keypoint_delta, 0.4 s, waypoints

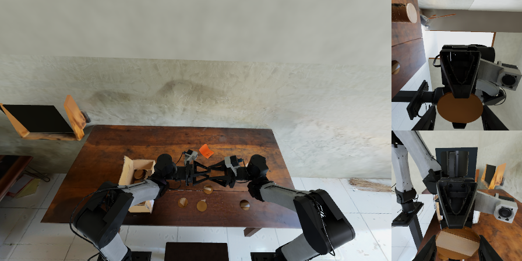R 83 642 338, -100 0 0, 0 1 100, 48. L 66 643 335, 100 1 -1, 1 -100 2, 54. Camera 867, 2 74 67, 100 -3 0

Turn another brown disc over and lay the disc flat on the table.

R513497498500510508500511495 L495496499503499502495523500
